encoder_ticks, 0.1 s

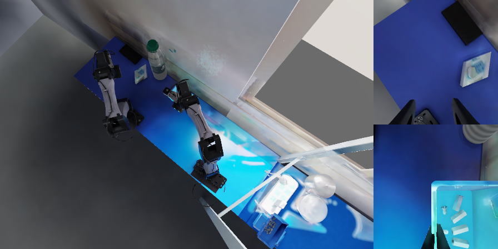R joints 58 103 87 -48 -11 -36, 203 78 137, 5 45 -89, 99 8 9, 3. L joints 51 46 54 -69 0 0, 113 461 182, 29 38 -88, 79 -62 -1, 49. Camera -108 -222 1348, 19 14 -97, 60 -80 0
2704,3225,3042,1497,1926,1640,3,2631,2568,2663,1262,2044,2048,49

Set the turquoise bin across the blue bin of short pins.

2637,3076,2967,1442,1979,1732,0,2631,2568,2663,1262,2044,2048,49
